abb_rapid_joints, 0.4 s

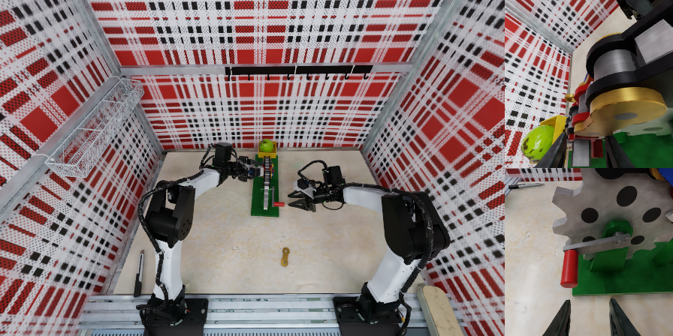R joints 9 108 60 -14 -60 -58, 359 -102 106, 10 90 -43, 99 -11 1, 35. L joints -17 122 86 3 52 76, 482 21 162, 27 -90 -34, -70 6 -71, 35. Camera -50 52 806, 64 0 -77, -1 -100 -1
T_ROB_R: MoveAbsJ [9.1,108.0,60.2,-13.7,-59.9,-58.4], vmax, fine, tool0;
T_ROB_R: g_MoveTo 35.0;
T_ROB_L: MoveAbsJ [-16.6,121.7,85.9,3.4,51.6,76.3], vmax, fine, tool0;
T_ROB_L: g_MoveTo 35.2;

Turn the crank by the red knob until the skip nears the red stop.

T_ROB_R: MoveAbsJ [10.1,105.2,58.6,-19.0,-57.6,-61.8], vmax, fine, tool0;
T_ROB_R: g_MoveTo 35.5;
T_ROB_L: MoveAbsJ [-14.0,121.1,85.1,2.0,52.3,77.9], vmax, fine, tool0;
T_ROB_L: g_MoveTo 35.5;
